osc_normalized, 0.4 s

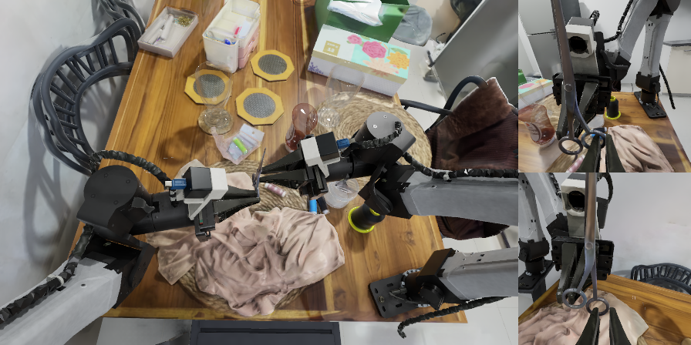R 244 -15 211, 7 100 -1, 98 -6 17, 12. L 208 16 213, -7 -100 0, -99 7 -8, 7. Camera 69 76 596, 42 -19 -89, -26 -96 9

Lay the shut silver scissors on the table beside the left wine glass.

[-0.003, -0.026, -0.005, 0.013, -0.007, 0.017, 0.59, 0.068, 0.233, 0.010, 0.174, 0.009, 0.304, 1.00]
